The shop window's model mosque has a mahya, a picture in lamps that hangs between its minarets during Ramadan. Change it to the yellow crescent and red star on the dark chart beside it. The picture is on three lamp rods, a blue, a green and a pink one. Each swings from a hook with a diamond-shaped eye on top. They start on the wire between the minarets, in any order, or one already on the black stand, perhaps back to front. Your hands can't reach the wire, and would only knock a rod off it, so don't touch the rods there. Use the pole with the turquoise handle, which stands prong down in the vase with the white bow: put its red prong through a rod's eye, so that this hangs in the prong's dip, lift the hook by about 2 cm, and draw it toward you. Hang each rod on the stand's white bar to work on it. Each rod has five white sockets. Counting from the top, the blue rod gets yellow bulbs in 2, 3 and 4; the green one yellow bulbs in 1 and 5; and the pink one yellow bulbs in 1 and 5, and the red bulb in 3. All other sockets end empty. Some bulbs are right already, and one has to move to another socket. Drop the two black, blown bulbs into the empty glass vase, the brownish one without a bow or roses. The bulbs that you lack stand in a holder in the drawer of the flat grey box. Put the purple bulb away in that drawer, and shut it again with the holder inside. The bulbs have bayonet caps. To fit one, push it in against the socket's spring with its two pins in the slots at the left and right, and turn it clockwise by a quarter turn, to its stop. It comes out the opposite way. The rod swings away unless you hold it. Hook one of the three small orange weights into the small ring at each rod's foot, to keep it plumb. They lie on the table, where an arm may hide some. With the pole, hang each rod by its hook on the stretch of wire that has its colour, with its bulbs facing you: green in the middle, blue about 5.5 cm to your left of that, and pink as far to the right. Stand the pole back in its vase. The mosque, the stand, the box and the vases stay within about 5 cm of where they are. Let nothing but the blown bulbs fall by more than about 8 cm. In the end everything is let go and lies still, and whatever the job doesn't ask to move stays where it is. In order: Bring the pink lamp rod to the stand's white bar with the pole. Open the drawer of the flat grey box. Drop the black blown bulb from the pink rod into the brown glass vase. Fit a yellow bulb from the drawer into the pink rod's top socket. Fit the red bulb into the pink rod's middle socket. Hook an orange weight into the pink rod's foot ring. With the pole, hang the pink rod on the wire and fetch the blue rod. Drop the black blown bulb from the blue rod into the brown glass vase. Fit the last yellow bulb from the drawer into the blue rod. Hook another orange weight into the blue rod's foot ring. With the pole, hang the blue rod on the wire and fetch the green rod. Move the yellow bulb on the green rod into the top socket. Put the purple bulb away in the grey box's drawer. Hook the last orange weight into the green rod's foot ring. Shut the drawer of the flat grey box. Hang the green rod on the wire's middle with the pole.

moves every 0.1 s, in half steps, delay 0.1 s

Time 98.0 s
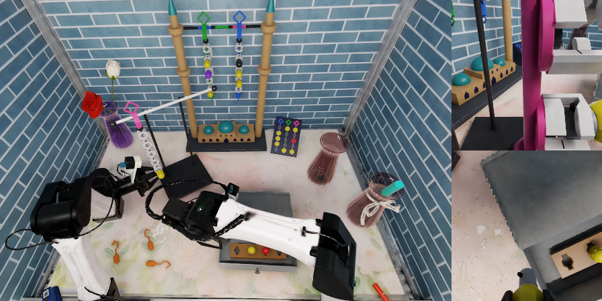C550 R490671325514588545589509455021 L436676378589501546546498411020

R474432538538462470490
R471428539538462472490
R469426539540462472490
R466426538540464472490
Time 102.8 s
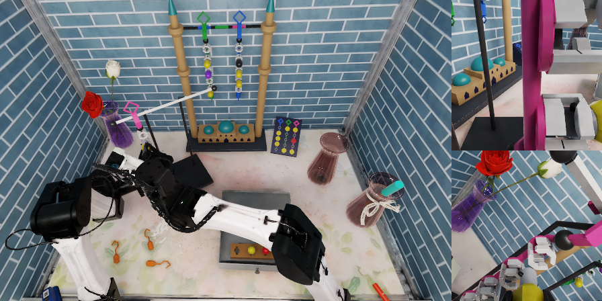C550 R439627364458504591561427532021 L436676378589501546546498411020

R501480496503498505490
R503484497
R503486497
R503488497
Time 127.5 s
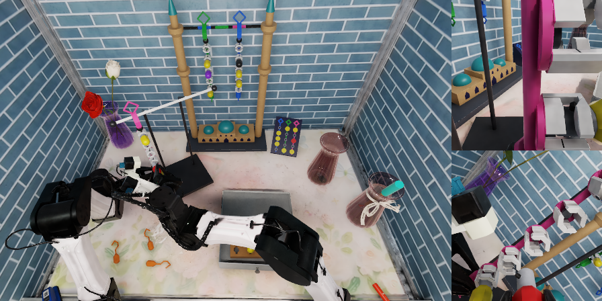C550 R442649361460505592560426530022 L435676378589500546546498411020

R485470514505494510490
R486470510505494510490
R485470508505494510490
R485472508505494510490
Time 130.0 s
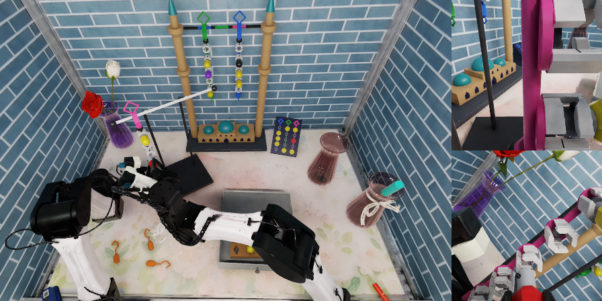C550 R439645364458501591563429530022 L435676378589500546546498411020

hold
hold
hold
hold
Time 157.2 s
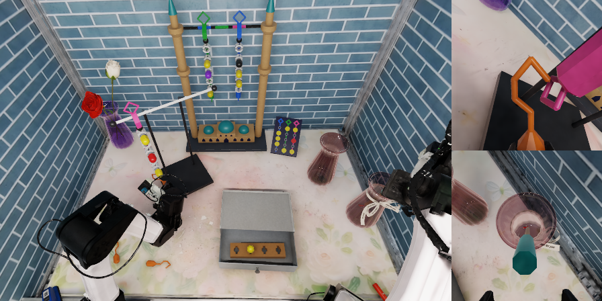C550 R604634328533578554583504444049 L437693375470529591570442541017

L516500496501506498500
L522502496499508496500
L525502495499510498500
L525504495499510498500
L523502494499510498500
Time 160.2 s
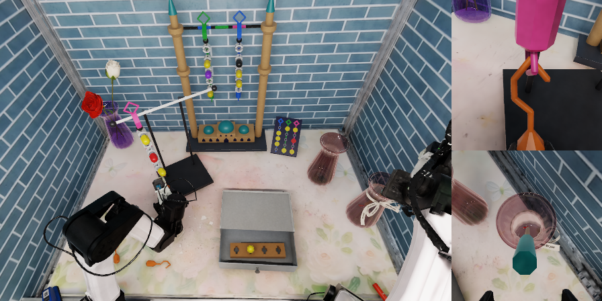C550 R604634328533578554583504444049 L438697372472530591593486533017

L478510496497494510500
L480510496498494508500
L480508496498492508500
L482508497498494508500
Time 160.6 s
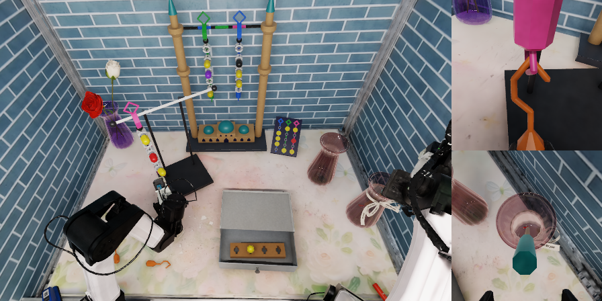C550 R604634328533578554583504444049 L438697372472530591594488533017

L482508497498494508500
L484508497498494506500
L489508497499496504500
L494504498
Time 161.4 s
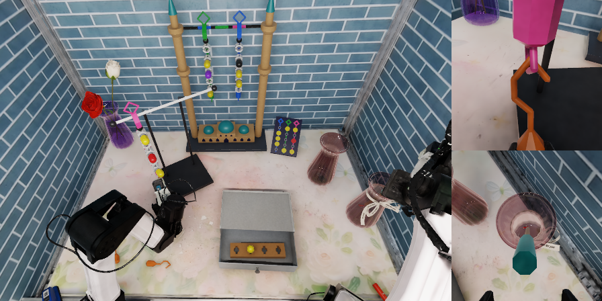C550 R604634328533578554583504444049 L435698371468530590593492536017

hold
hold
L500500500500500500528
L500500500500500500528
L500500500500500500517
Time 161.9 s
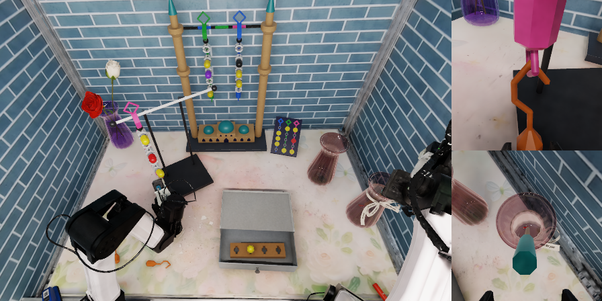C550 R604634328533578554583504444049 L435698371468529590593491536035

hold
hold
hold
L499500475498496501500
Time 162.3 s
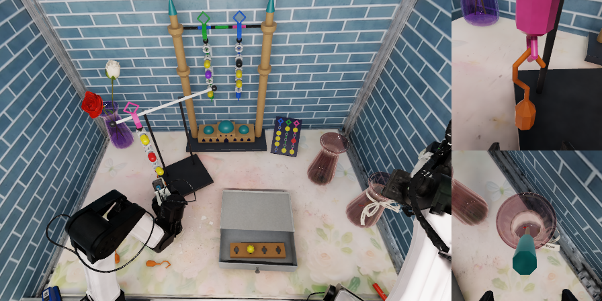C550 R604634328533578554583504444049 L435698371468529590593491536044

L499500456495492503500
L497500449495490503500
L510486455500494500500
L510480466502498499500
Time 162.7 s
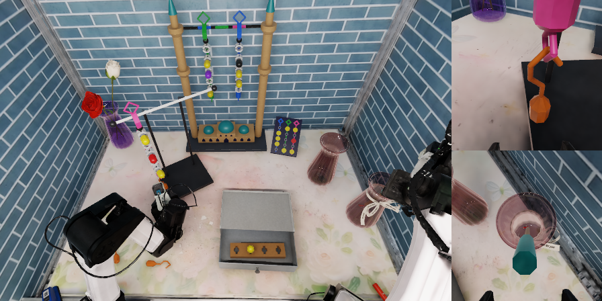C550 R604634328533578554583504444049 L435699366465531589592494538044

L511480470
L510482474
L511484478501500498500
L508488480
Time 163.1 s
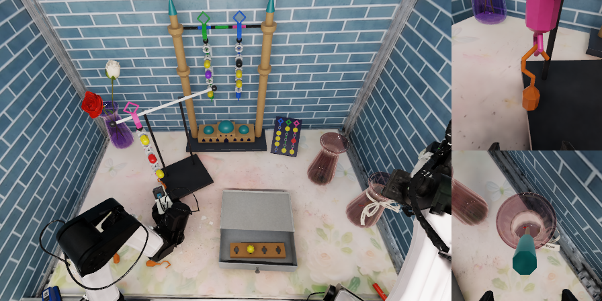C550 R604634328533578554583504444049 L437696362466529589592493538044

L508490480501502498500
L510488482
L509486484
L508488488
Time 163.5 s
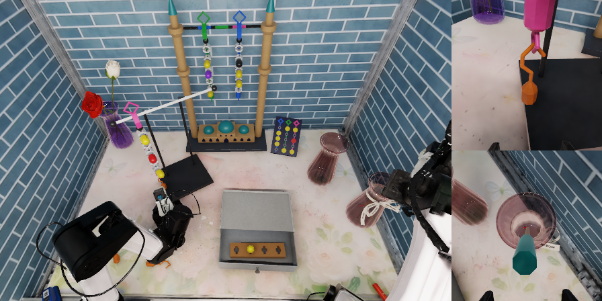C550 R604634328533578554583504444049 L439695360467529590593493537044

L505490491
L502494492
L502494494
L502492494
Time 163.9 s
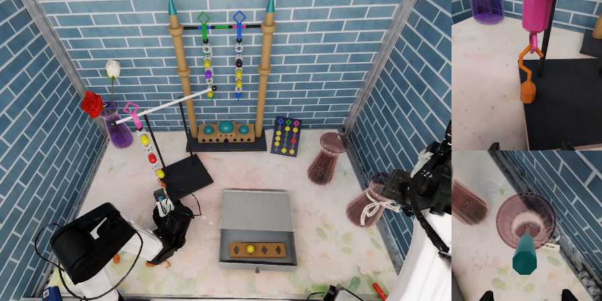C550 R604634328533578554583504444049 L439695360467529590593493537044

L502492494
L501492496
L501498496
hold
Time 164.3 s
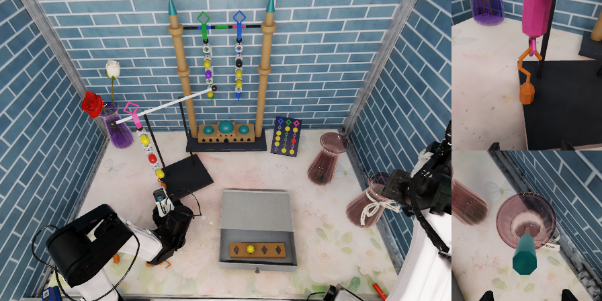C550 R604634328533578554583504444049 L439694359467529590593492537044

hold
hold
hold
hold
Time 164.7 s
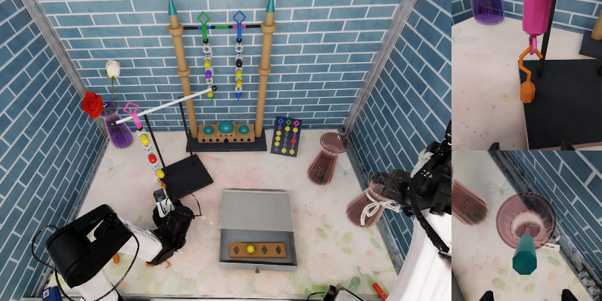C550 R604634328533578554583504444049 L439694359467529590593492537044

R511508518504500495500 L488484492502518501500
R521514534507500492500 L476468482503536503500
R525528541507500492500 L473452479505550504500
R523530542506500494500 L483436488510558501500
R522528538506500494500 L499432491512566502500
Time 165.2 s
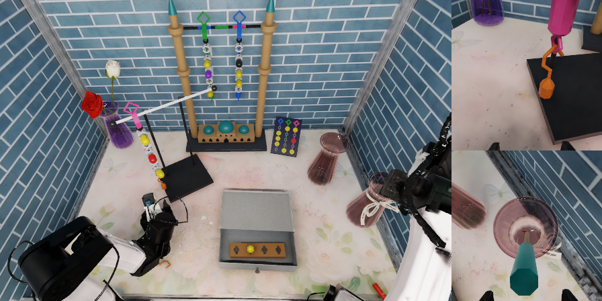C550 R606639331534577554583503444049 L431691354476530592596494527044

R522526536506500495500 L504436487511572505500
R518530531503502497500 L508440481510576509500
R515536526498500499500 L511452476506578514500
R509524517 L516466469501582517500
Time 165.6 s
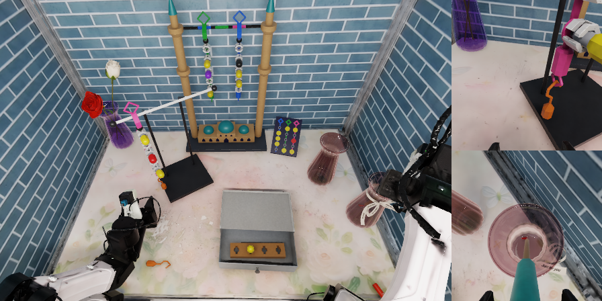C550 R609645335534577554583502445049 L423679352497521598600491505044

R507510511 L521482465497584518500
R503500505502502499460 L527492473498588514510
R501498504502502499460 L534484485503590509510
R501500502502502499470 L535474509514590502506
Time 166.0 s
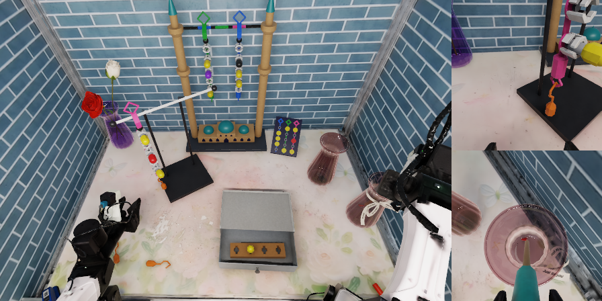C550 R610647337534578554583502445025 L416675349520522596598496481051

R499500502502500499481 L533460523528590498500
R499500502502500499481 L522446536541584496500
R500500500500500500481 L511430541553578497500
L499424544556572500500
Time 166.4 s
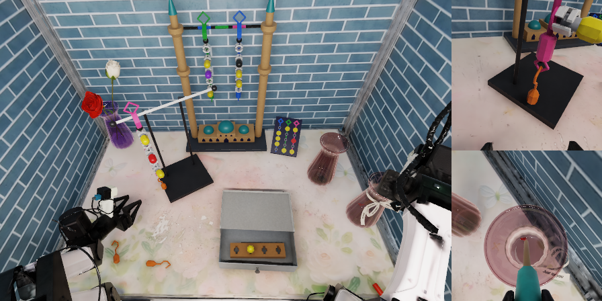C550 R610647337534577554583502444019 L414681354550523584587484453054

L491434543554568502500
R491484487496500501490 L492456533542558500500
R483470474491500503490 L493476523530550499500
R480446471491500501490 L501480502522536503500
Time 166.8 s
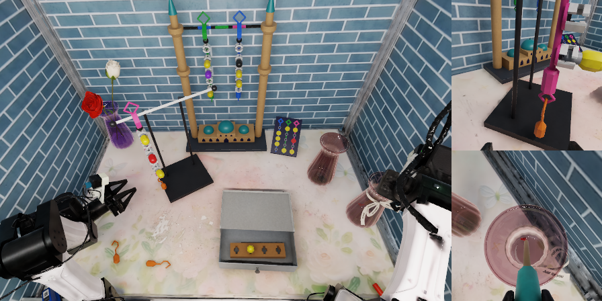C550 R609646337534577553583502444019 L410677365570506572572490431054

R480428471 L505478491517526505500
R481426473496500499490 L507480483513518506500
R483430474498500499490 L506488487511514505500
R480430469501500496490 L503488490509512505500
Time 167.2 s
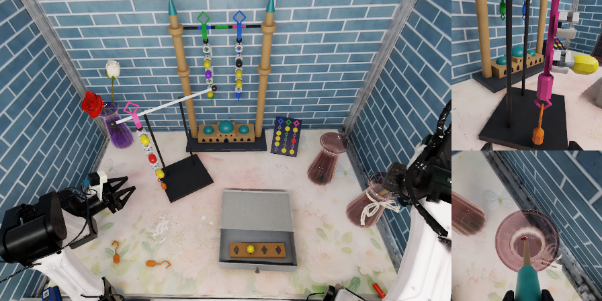C550 R607635334535576554583501445019 L411675366576502565565493425054

R479428466506500495490 L500490492509510505500
R473430458509500492490 L500494494506508502500
R468428448514500490490 L501498496
R466418448521498487490 L501504498
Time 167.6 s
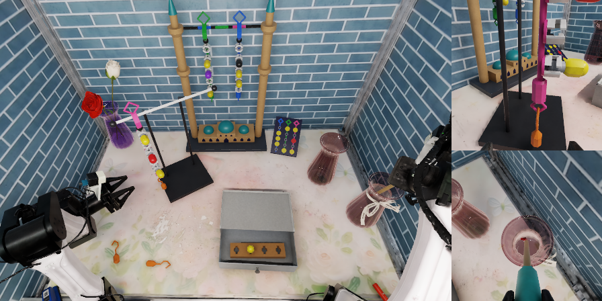C550 R605625331538573557583500445019 L411673365578501562562498422054

R466404454526498483490 L500504500
R476420470521498486490
R479422479523496486490
R483414488528494483490
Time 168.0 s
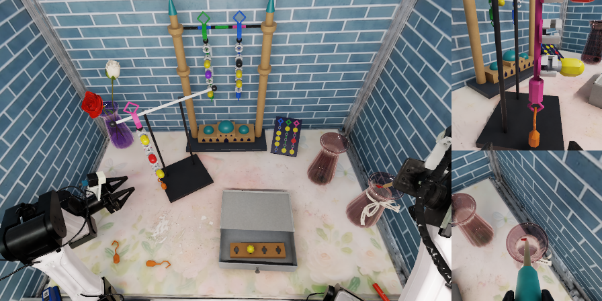C550 R601613325543563565583500445019 L411673364579500561561498421054

R485408493531494482490
R481396492539490476490
R478390496547488470490
R477402499550484467490
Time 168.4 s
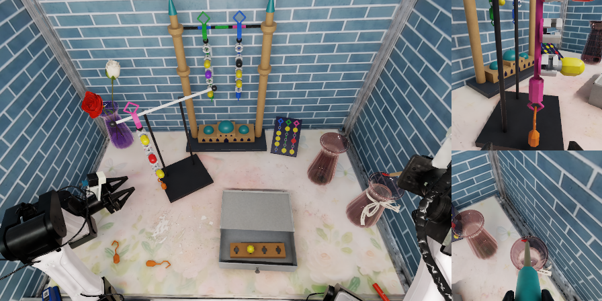C550 R599604324546552572584501446019 L411674364579500561561498421054

R480414504551480463490
R488442513539480462490
R492454520531478459490
R488460534519474458490
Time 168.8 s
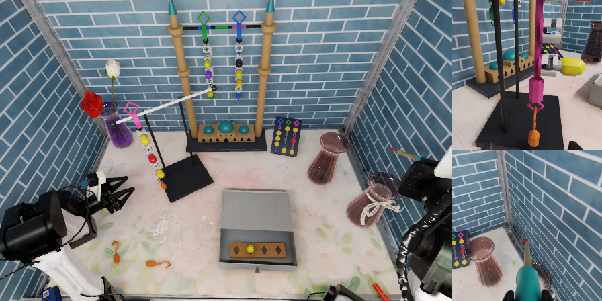C550 R596597322546530583588499452019 L411674364579500561561498421054

R483460537511470455490
R473452540507468450490
R464450541506466447490
R457454544504464447490
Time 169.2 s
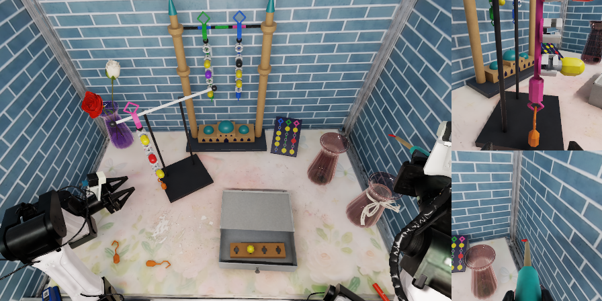C550 R595597328539521590592485463019 L411674364579500561561498421054

R461456545504466447490
R461462545504468447490
R461466547504468447490
R458466542504468447490
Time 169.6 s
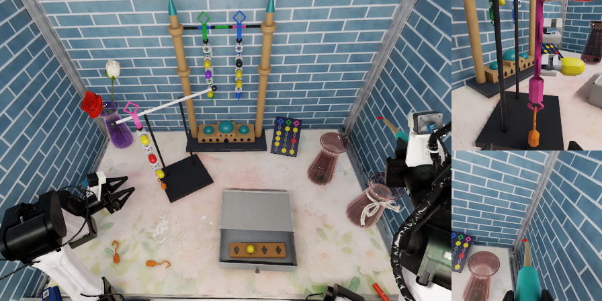C550 R588594335526514595591464480019 L411674364579500561561498421054

R457464539506470445490
R451464537510470447490
R448464534510470447490
R448464532512470447490
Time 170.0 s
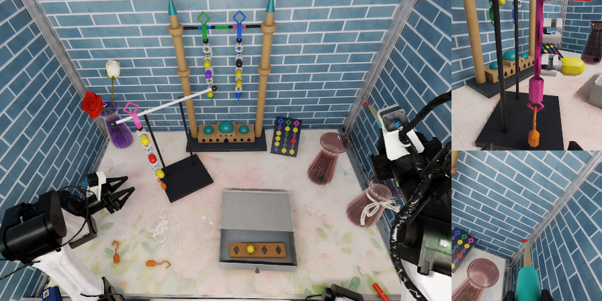C550 R581592341513510599583444495019 L411674364579500561561498421054

R449464530514472448490
R445464529516472446490
R442466526518472447490
R441466524520472448490
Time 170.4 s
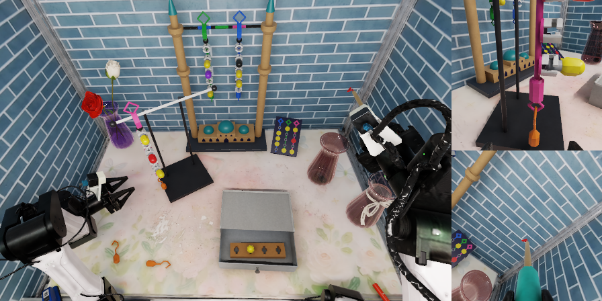C550 R573591347500506600568427505019 L411674364579500561561498421054

R439466521522472448490
R437468521524474449490
R435466516526474449490
R434464511528474450490
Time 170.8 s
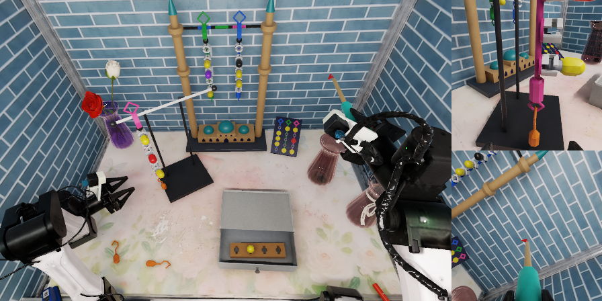C550 R563590352485503599548413509019 L411674364579500561561497421054

R436464512530474451490
R434468509531476453490
R431470506533476454490
R429466501534476456490
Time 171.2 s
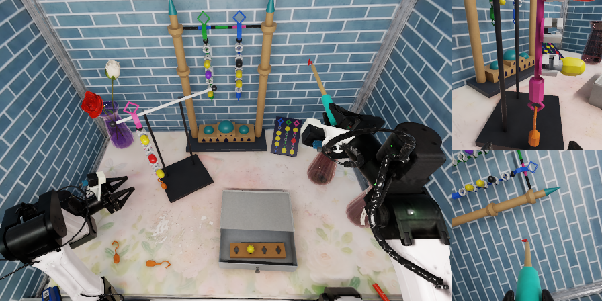C550 R553589354471498596527404506019 L411674364579500561561497421054

R430462497538476459490
R429458506538476465490
R429460514536476471490
R433466536529480480490
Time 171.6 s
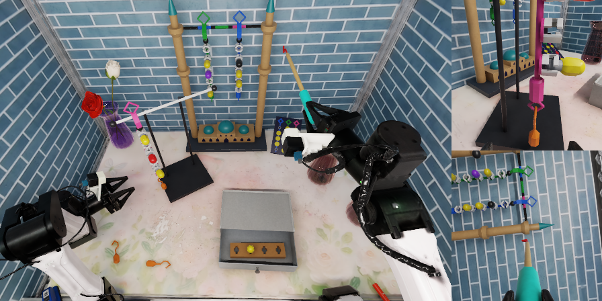C550 R541587356457492590509401496019 L411674364579500561561497421054

R441468551525482487490
R454466549521486494490
R464454550520488498490
R471444541521490500490
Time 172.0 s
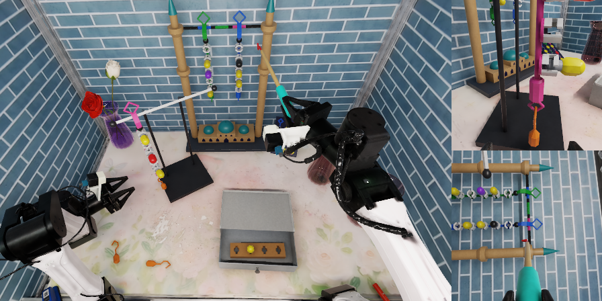C550 R531591366449494586503400494019 L411674364579500561561497421054

R474440536521492500490
R480448525519494500490
R483454520515494500490
R488454517515496500490
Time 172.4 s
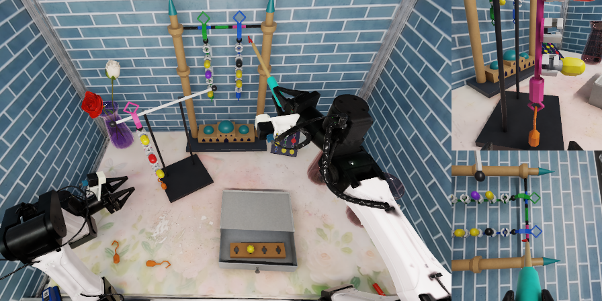C550 R527590374446492584503400492019 L411674364579500561561497421054

R491454516515496500490
R492458512515496500490
R493460510513496500490
R493458508513498500490
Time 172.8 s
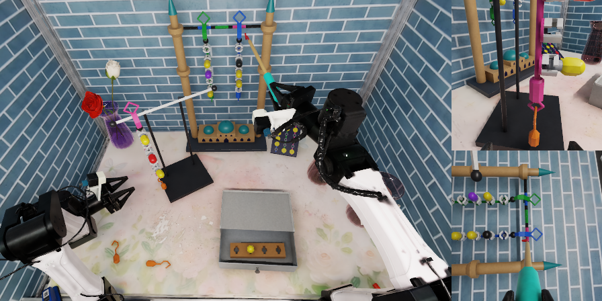C550 R526590378445492583503400492019 L411674364579500561561497421054

R495456503513498500490
R495458503513498500490
R496462505513498500490
R496464505513498500490
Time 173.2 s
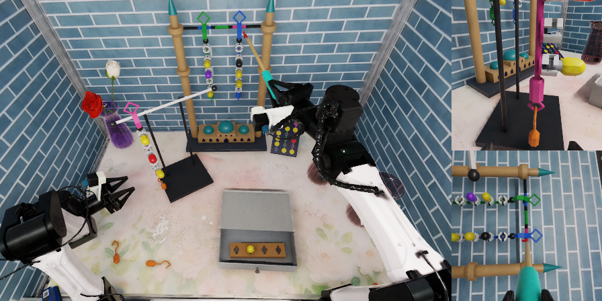C550 R525589380445492583503400492019 L411674364579500561561497421054

R498464501510498501490
R497460495512498502490
R499458491512498502490
R499458491512498502490
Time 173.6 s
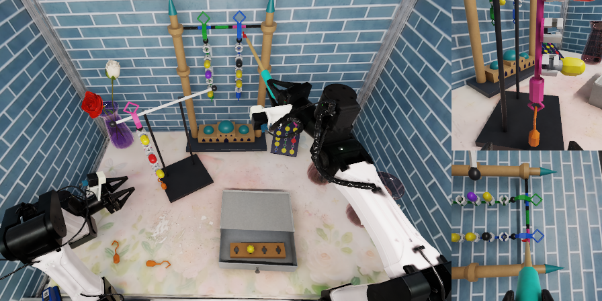C550 R525590381445492583502400492019 L411674364579500561561497421054

R500458492512498502490
R500464494510498501490
R499480496506498500490
R500496500
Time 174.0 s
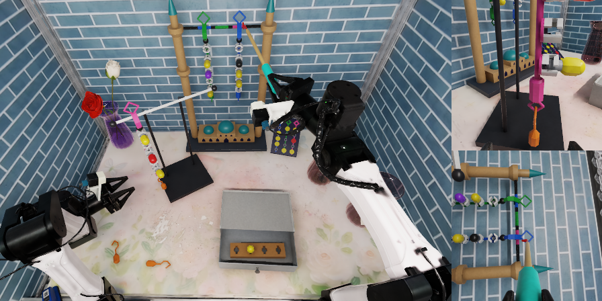C550 R524585380444488582504401487019 L411674364579500561561497421054

R501504502
R501506504
R501504502
hold
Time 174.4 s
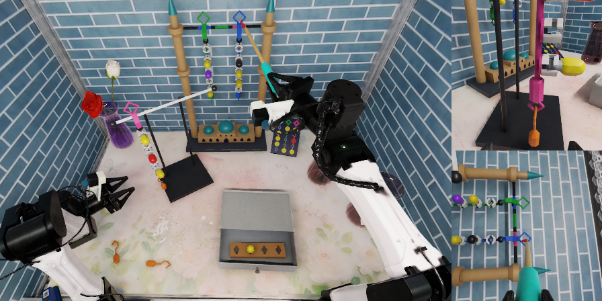C550 R524585380444487582503401487019 L411674364579500561561497421054

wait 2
R500500508
R497500516
R497500518
R497504518
R497502518
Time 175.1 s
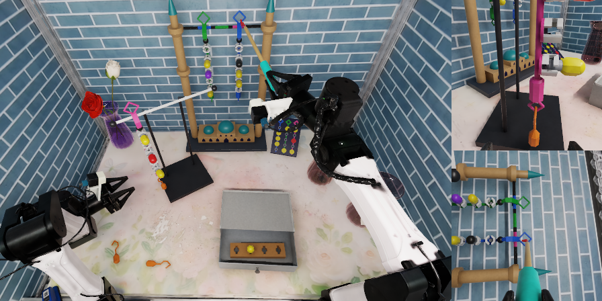C550 R524585382444488582503401487019 L411674364579500561561497421054

R497498518
R498498514
R499500510
R498500508
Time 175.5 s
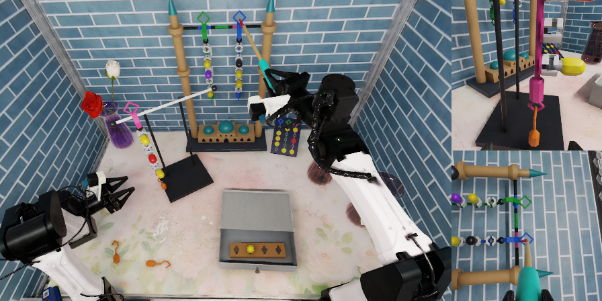C550 R523585385444488582503401487019 L411674364579500561561497421054

R498498506
R499496504
hold
hold
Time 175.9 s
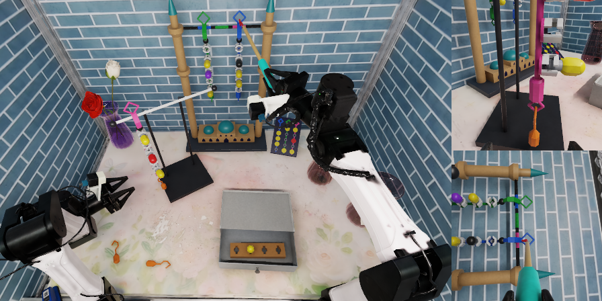C550 R523585386444488582503401488019 L411674364579500561561497421054

hold
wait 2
R498500506
R498498512
R497498516
